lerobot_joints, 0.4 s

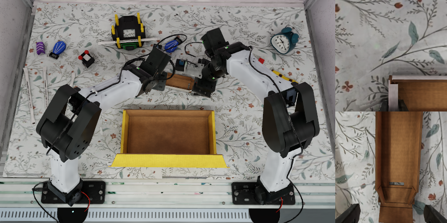R joints 22 117 85 -48 -19 -53, 370 -95 44, 5 35 -93, 98 -22 -3, 77. L joints -36 118 77 -22 -11 -21, 402 53 24, 47 -10 -87, -22 -98 0, 9. Camera -6 11 867, 31 -1 -95, 1 -100 1
{"right_j1.pos": 22.1, "right_j2.pos": 116.7, "right_j3.pos": 84.9, "right_j4.pos": -47.6, "right_j5.pos": -18.7, "right_j6.pos": -53.0, "right_grip.pos": 85, "left_j1.pos": -35.8, "left_j2.pos": 118.3, "left_j3.pos": 76.7, "left_j4.pos": -22.5, "left_j5.pos": -10.6, "left_j6.pos": -20.8, "left_grip.pos": 9}

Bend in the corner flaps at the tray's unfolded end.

{"right_j1.pos": 22.1, "right_j2.pos": 117.7, "right_j3.pos": 82.7, "right_j4.pos": -43.0, "right_j5.pos": -19.1, "right_j6.pos": -52.9, "right_grip.pos": 85, "left_j1.pos": -35.5, "left_j2.pos": 118.3, "left_j3.pos": 76.2, "left_j4.pos": -23.7, "left_j5.pos": -10.6, "left_j6.pos": -21.0, "left_grip.pos": 1}
